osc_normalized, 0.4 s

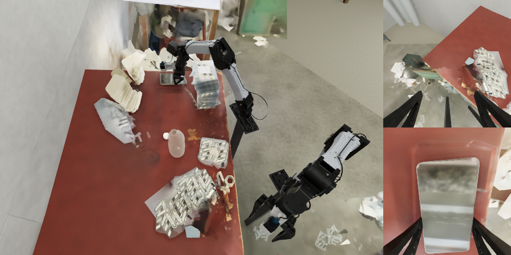R 284 -620 39, 29 -7 -95, -28 -96 -2, 86. L 279 333 278, 65 24 -72, 34 -94 -1, 94. Camera 535 353 1079, -18 -49 -85, -94 35 0

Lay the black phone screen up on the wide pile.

[0.218, 0.250, 0.353, -0.019, -0.034, 0.003, -0.58, 0.000, 0.000, 0.000, 0.000, 0.000, 0.000, -1.00]
